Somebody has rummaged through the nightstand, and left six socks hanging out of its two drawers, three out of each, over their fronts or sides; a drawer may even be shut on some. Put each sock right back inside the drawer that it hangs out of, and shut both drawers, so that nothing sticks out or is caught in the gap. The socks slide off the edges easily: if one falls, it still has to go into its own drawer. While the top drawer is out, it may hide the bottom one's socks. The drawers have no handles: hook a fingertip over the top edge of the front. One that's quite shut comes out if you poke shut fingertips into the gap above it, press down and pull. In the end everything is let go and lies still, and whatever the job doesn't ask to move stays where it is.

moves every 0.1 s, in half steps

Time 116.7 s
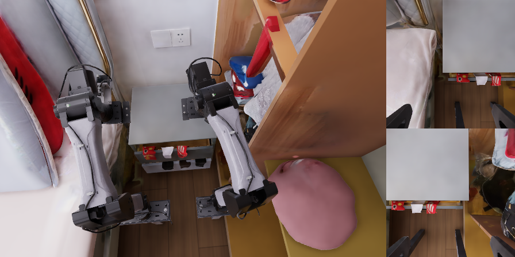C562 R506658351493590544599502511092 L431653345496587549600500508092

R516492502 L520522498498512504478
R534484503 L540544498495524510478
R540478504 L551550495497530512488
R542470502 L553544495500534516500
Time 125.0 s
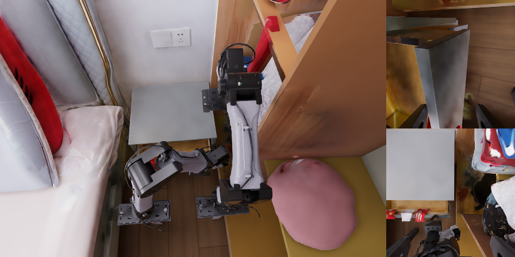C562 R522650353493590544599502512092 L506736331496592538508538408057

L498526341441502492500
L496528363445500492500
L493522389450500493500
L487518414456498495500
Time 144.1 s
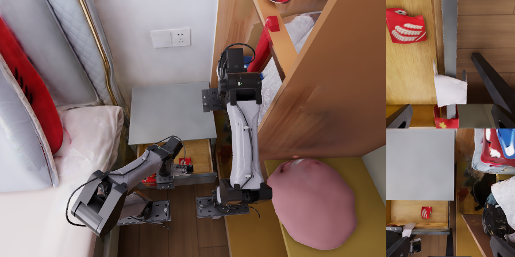C562 R522650353493590544599502512092 L470727312502600499508499400091

hold
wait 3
L502520502
L502540504
L503548506
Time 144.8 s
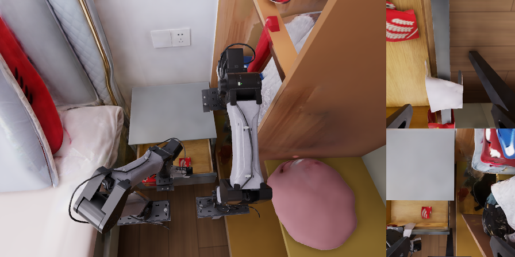C562 R522650353493590544599502512092 L469732310499600495509495400091

L509542515506500497500
L516524524511500493500
L516514524511500493500
L514506522509502495460
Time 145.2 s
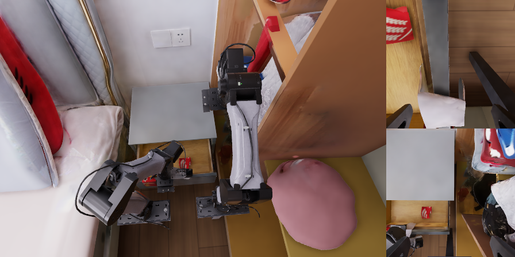C562 R522650353493590544599502512092 L469736310500600496509496400082

L510504517507502495460
L509502515506502497460
L506500505502502498460
L503500492496502500460
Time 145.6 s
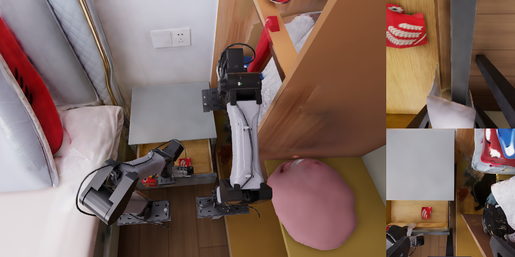C562 R522650353493590544599502512092 L470736313501600502509501400046

L501500490494500499460
L501500490494500499460
L501500490494500499460
L501494490
